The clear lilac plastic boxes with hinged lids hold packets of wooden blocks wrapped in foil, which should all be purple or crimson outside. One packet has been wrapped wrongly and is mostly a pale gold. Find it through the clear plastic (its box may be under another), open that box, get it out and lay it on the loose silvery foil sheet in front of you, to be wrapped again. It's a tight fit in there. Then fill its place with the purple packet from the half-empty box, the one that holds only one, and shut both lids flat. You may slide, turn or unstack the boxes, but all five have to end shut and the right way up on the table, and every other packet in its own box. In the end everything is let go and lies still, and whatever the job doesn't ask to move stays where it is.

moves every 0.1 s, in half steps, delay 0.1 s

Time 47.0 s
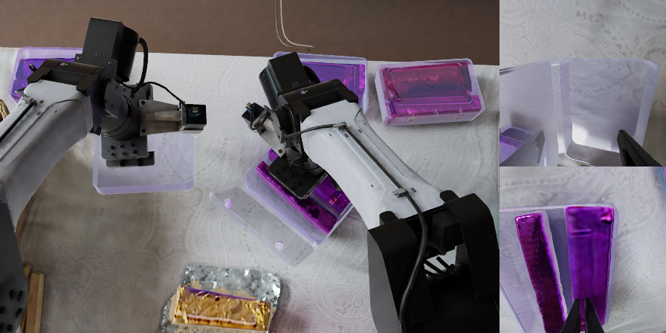C567 R523695334511598515569482570006 L455687347517595526509525404073

R504526506 L498500428483494511500
R506528503 L495502442485494509500
R506528503 L491510447485494511500
R506526501 L490514455487496509500
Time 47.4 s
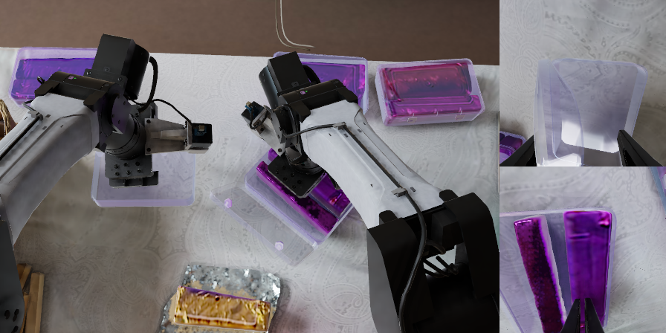C567 R522695335510598516569481570006 L456689339514597519509518402073

R506526501 L490518459487496511500
R506526501 L491510467491496509500
R506526501 L492510475493496509500
R506526503 L492514479493496509500
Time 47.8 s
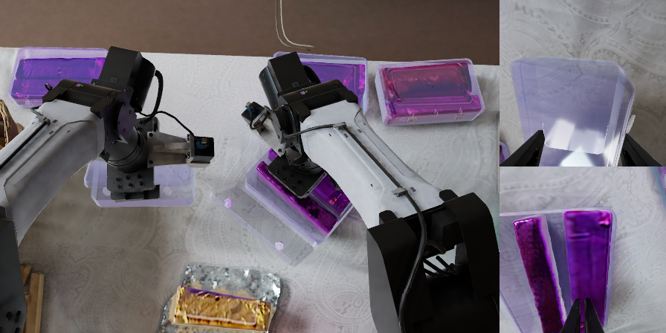C567 R522696335510598516569481570006 L456692334512598513509512401073

R504524502 L492516481493498509500
R504516502 L492518481493498509500
R502508502 L490518483493498509500
R502506502 L491520485493498509500
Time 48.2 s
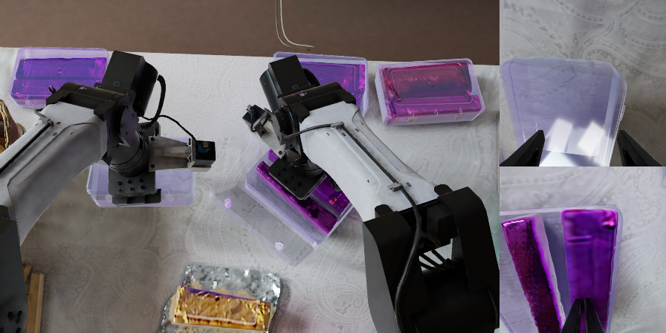C567 R523698335511598515569482570006 L456693333512599511509510401073

R502506502 L491522489495498506500
R502506502 L491524489495498506500
R502506502 L491518491497498506500
R502506502 L491514493497498506500
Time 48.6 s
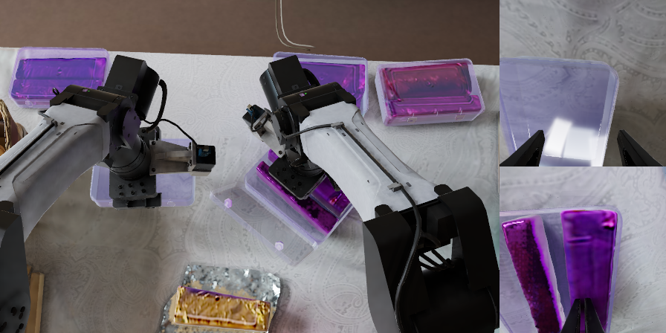C567 R523698335511598515569482570006 L456695332511599509510508401073

R502506502 L491514493497498506500
R502506502 L493514493497498506500
R502506500 L491514493497498506500
R502506500 L491514493497498506500
R502506500 L491516493497498506500
R502506500 L491514493497498506500
R502506500 L491514493497498506500
R502504500 L491514493497498506500
R500504500 L493514493497498506500
R502504500 L491516493497498506500
R502504500 L491514493497498506500
R502504500 L491514493497498506500
R502504500 L491514493497498506500
R500504500 L491514493497498506500
R502504500 L493514493497498506500
R502504500 L493514493497498506500
L491514493
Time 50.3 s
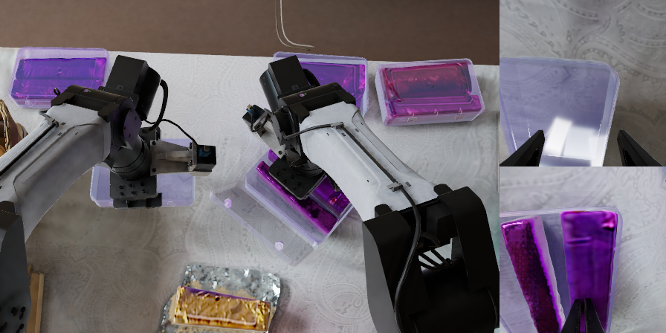C567 R523698335511598515569482570006 L456695332510599509510508401073

R502504500 L493514493
R502504500 L493514493
R502504500 L493514493
L491514493
R497472494498496500500 L488474497
R497442488500492500500 L484436501
R483408469502492498500 L463400511496500502521
R470376452504492498500 L444370525500500502521
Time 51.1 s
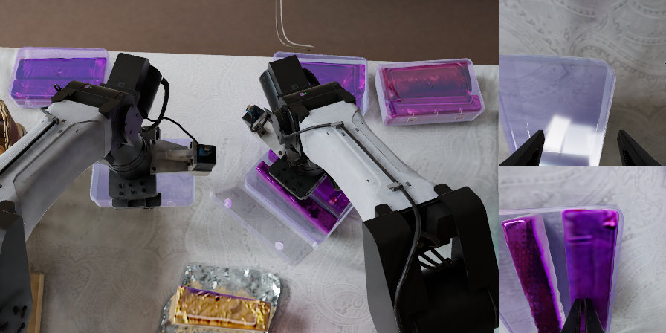C567 R523698334511598513568483571006 L456692332509599507510506401078

R453346442512494497500 L420362529502502500511
R456364458514496499500 L441400509
R457368447514498497500 L440406501494508501500
R465396441511502493500 L450416496492510501500
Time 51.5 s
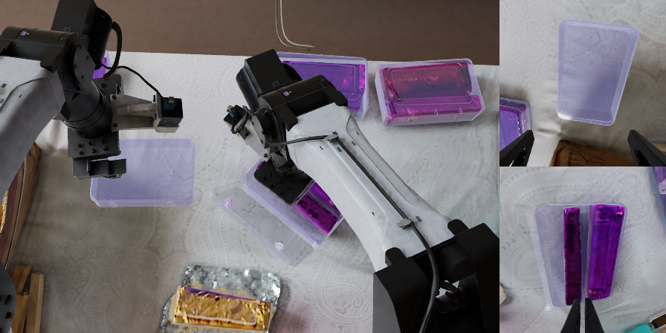C567 R517683328512598516565480574006 L445675339508599511514510401094

R464408431511504491500 L448406506496508500500
R456410428515502493500 L444408507498506498500
R469422446516504497500 L459434493494508499500
R469436446518504494500 L481460486494508499500
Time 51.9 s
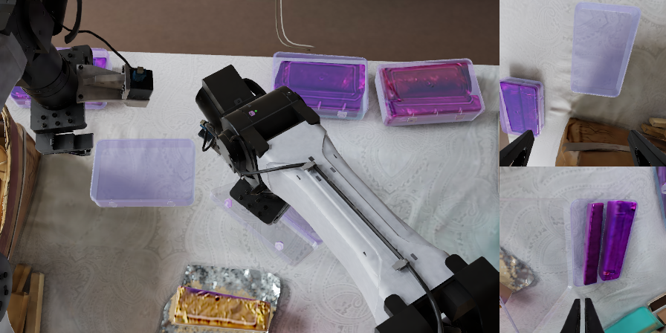C567 R510676319516597518563476574006 L437663343508599511513510401094

R465448439517506492500 L496478478492508499500
R458456431517504492500 L502484482496506496500
R452476426517504492500 L503482490500506496500
R458490431519506492500 L503480494502506498500
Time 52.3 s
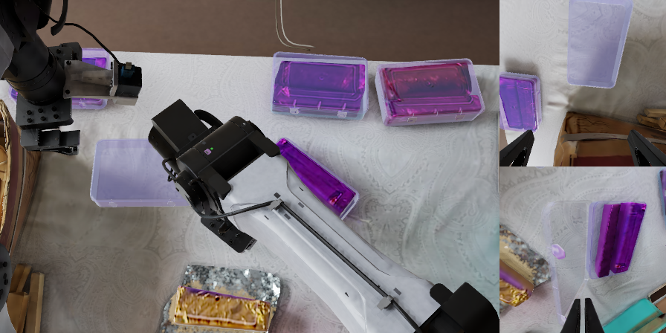C567 R502673311520595522561470573006 L435662342507600507512506401094

R471492448520508494500 L504478496504504498500
R479504468520508496500 L504478496504504498500
R481516486520508500500 L504480496504504496500
R488534499516506501500 L504480496504504496500
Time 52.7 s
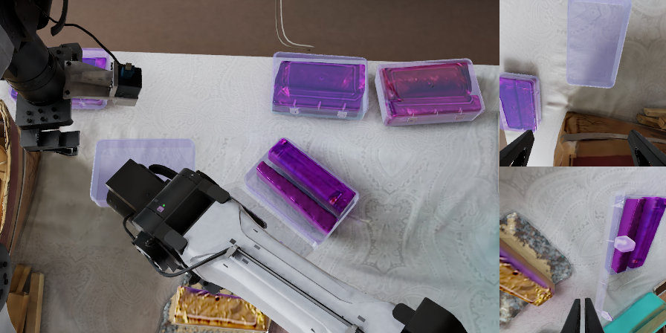C567 R497677302525593526560464571006 L435662342507600506512505401094

R487544509514502503500 L504478496504504498500
R490550519514500503500 L504478496504504498500
R490548523514500503500 L504478496504504496500
R497524530514500505500 L504478496504504496500
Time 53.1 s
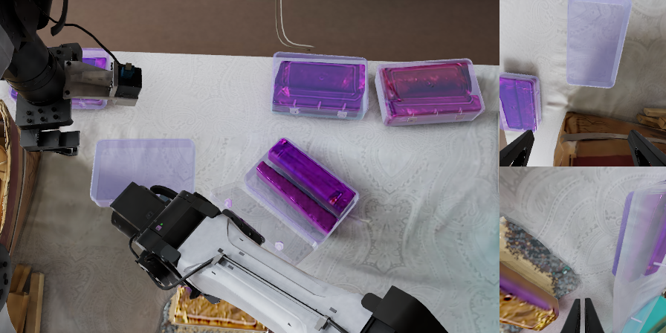C567 R497688301528592527560461570006 L435662342507600506512505401094

R503502538512498505500 L506478496504504498500
R514478543510498505500 L504480496504504498500
R522466544508498505500 L504478496504504496500
R524456540506496503500 L504478496504504496500
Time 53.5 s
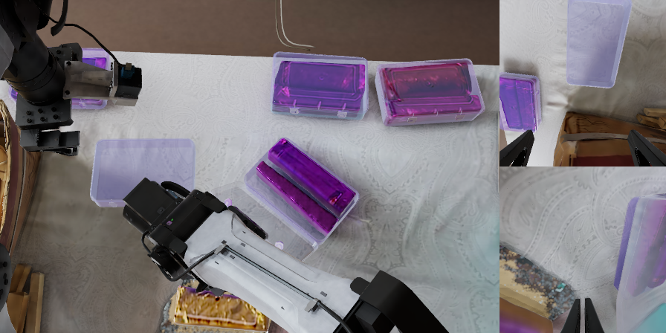C567 R499693305527592528562461568006 L435662342507600506512505401094

R519446536506494505500 L504478496504504498500
R517434537505494508500 L504478496504504498500
R516422541503494512500 L504480496504504496500
R522418544499494516500 L504480496504504496500
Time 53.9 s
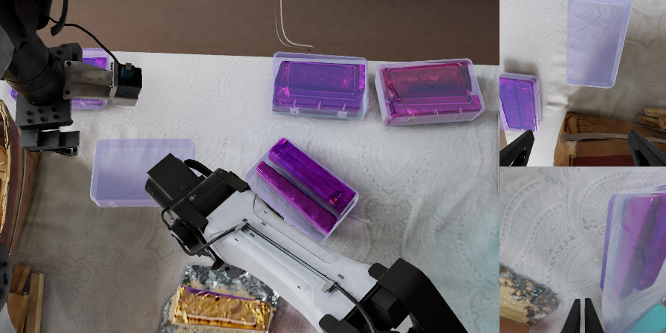C567 R504691311528592527562462568006 L435662342507600506512505401094

R528418546496494518500 L504478496504504496500
R538430547492494519500 L504478496504504498500
R540438551492492519500 L504480498504504498500
R545458552491490517500 L504480496504504496500
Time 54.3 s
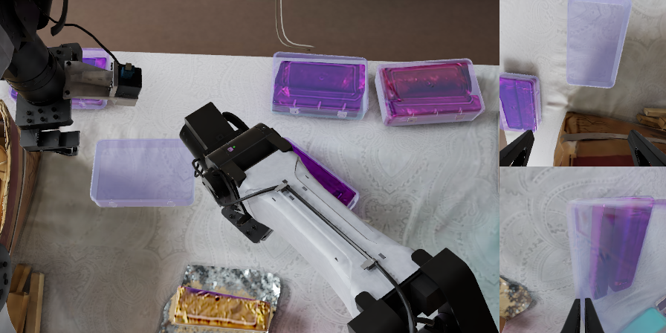C567 R511686320522595523566469568006 L435662342507600506512505401094

R545476554489490515500 L504478496504504496500
R527486538491488511500 L504478496504504498500
R521506536493488511500 L504478496504504498500
R517512535495488510500 L504478496504504498500
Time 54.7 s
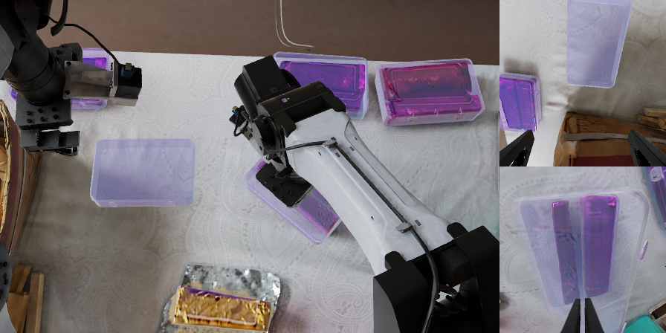C567 R520686329517597517568476569006 L435662342507600506512505401094

R511508535499490510500 L504480496504504496500
R509512537503492510500 L504480496504504498500
R501508534505494510500 L504480498504504498500
R495508533507494509500 L504480498504504498500
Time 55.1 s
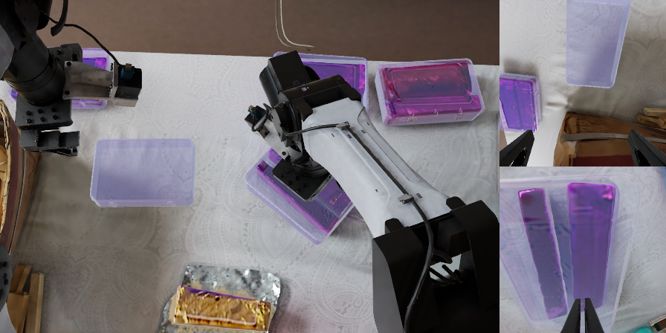C567 R525692332515598512567481572006 L435662341507600506511505401094

R494504525507494507500 L504480498
R492500521507494507500 L504478500504502498500
R491498515507494507500 L504480500506502497500
R493502511504496506500 L504480500506502497500
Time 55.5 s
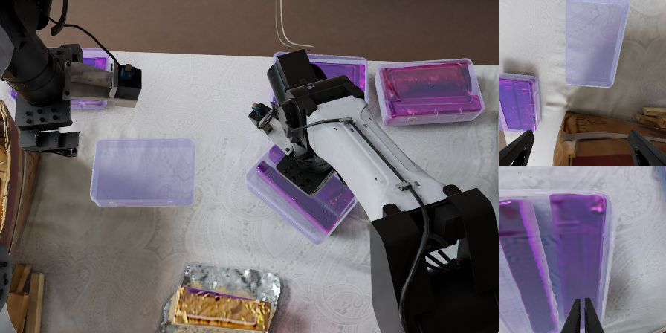C567 R526696335513598514567481572006 L435662341507600506511505401094

R495504506503496506500 L504482500
R492500505 L502482500
R494506503 L502482500
R494512504 L502482500
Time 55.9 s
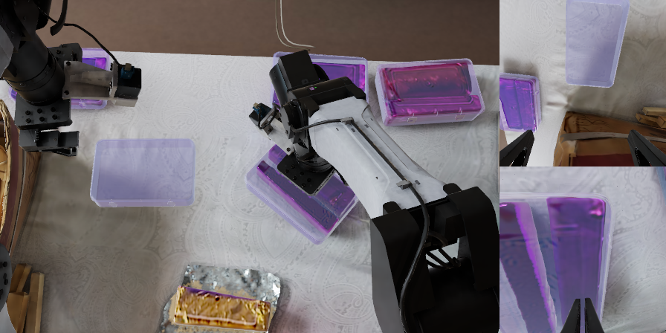C567 R526697336512598514566482573006 L435661341507600506511505401094

R494516504 L504482500
R494516504 L504482500
R494516504 L504482500
R494516504 L504482500
R494516504 L504482500
R494516504 L504482500
R494516504 L502484500
R494516504 L502486498
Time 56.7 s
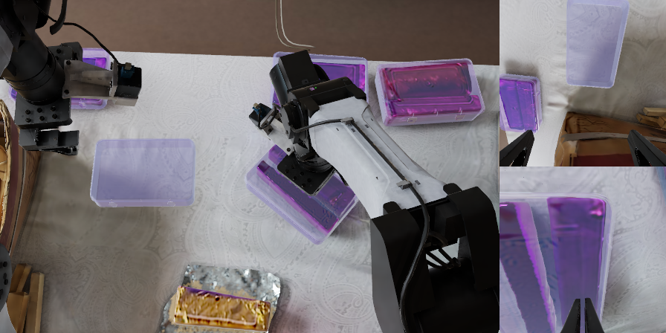C567 R526697336512598514566482573006 L435661342508599506510506401094

R494516504 L500490498
R494516504 L500492498
R494516504 L500492498
R494516504 L500494498
R494516504 L500494498
R494516504 L500494498
R494516504 L500494498
R494516504 L500494498
R494516504 L500494498
R494516504 L500494498
R494516504 L500494498
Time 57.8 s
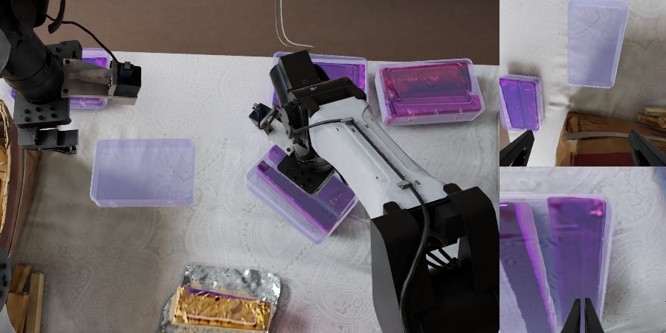C567 R526697336512598514566481573006 L435660341508599507510506401094

R494516504
R494516504
R494516504
R494516503
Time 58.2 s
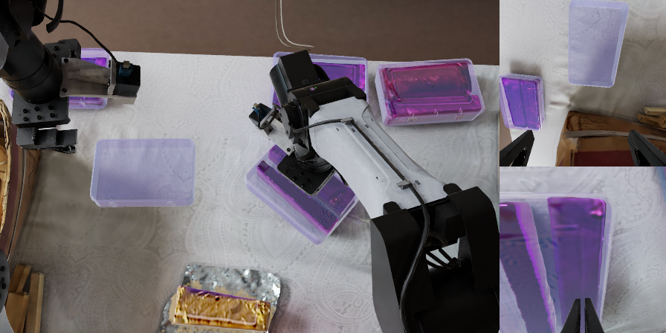C567 R526697336512598514566481573006 L435659341508599508510507401094

R496476502
R496438500
R503396488500498504540
R508356475502498504540
R514332457502498504540
R511358459504498504540
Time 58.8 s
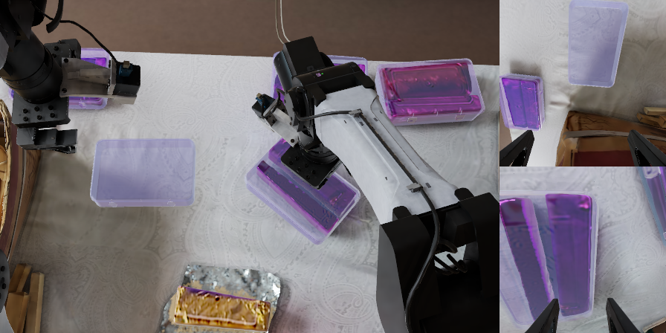C567 R527691336512598513566482573045 L435659341508599508510507401094

R514356451504498504540
R509402459500496502521
R505428467500496502506
R500446478
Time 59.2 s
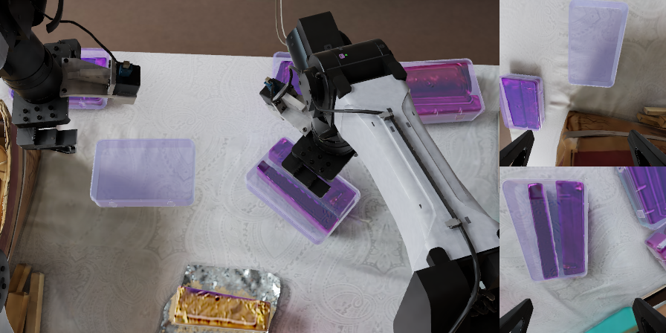C567 R530674332512598513567482572094 L435659341508599508510507401094

R499452484504498504500
R497452488506498505500
R495452490508498505500
R495452492508498505500
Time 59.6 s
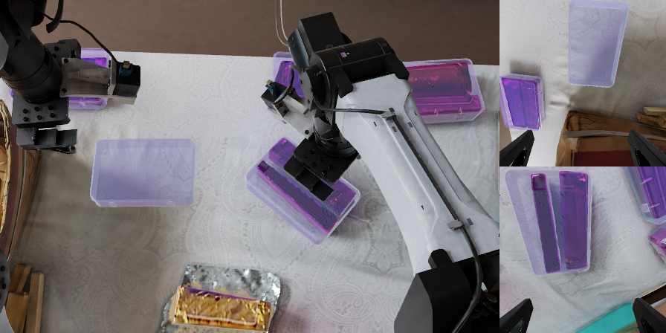C567 R530674330513599511566483573094 L435659341508599508510507401094

R493452493508498505500
R493452493508498505500
R493452493508498505500
R494452495508498505500
R494452495510498505500
R494456497510498505500
R494464495508498505500
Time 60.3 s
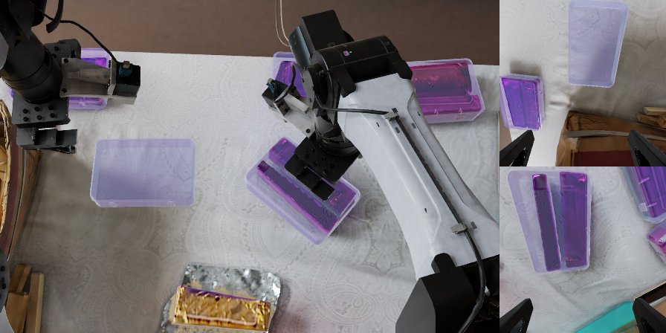C567 R530672330512599512566483573094 L435659341508599508510507401094

R494468495506498503500
R494470495506498503500
R494470495506498503500
R494470497506498503500
R494470495506498503500
R494470495506498503500
R494470497506498503500
R494470497506498503500
R494470495506498503500
R494470497506498503500
R494470497506498503500
R494470497506498503500
R494470495506498503500
R494470497506498503500
R494472497506498503500
R494476499504498504500
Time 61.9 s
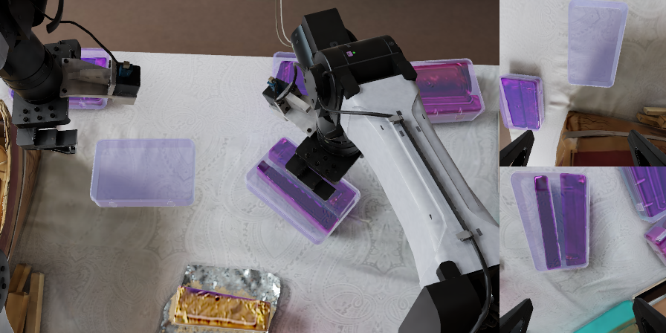C567 R530671330512598513567482573094 L435659341508599508510507401094

R494478497
R494478499
R496480498
R496480498
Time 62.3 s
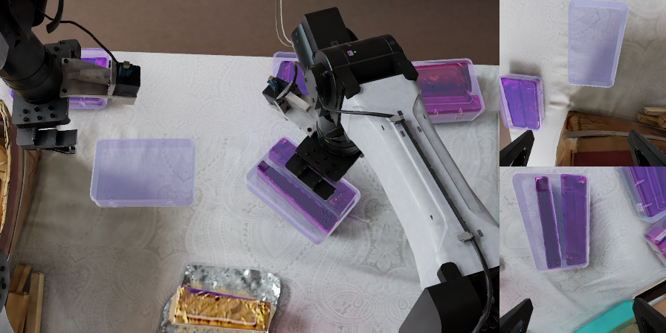C567 R530670329512598513567483573094 L435659341508599508510507401094

R496480498
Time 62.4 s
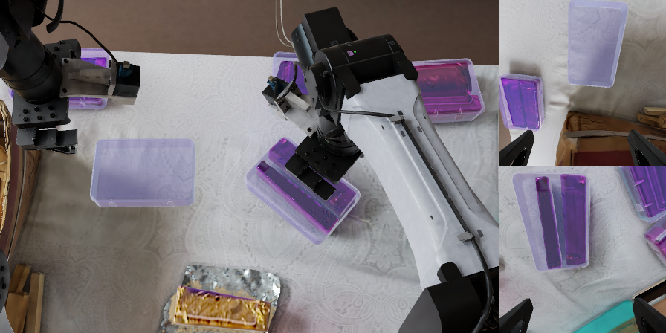C567 R530670329512598513567483573094 L435659341508599508510507401094

done
